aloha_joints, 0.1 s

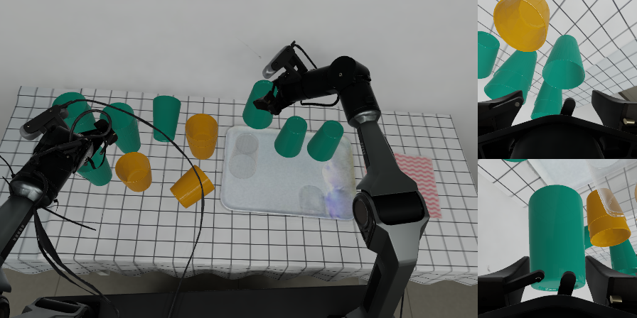R joints 11 120 -120 34 67 -55, 500 -84 220, 33 58 -74, -85 52 4, 64. L joints -14 80 -59 26 50 -69, 337 320 182, 44 27 -86, -67 73 -11, 99. Camera 5 10 838, 45 -5 -89, 4 -100 8
[-0.240, 1.394, -1.037, 0.448, 0.875, -1.198, 0.99, 0.196, 2.095, -2.094, 0.598, 1.161, -0.964, 0.64]

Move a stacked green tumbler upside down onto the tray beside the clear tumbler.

[-0.272, 1.425, -1.011, 0.575, 0.873, -1.287, 1.00, 0.209, 2.088, -2.024, 0.568, 1.118, -1.019, 0.23]
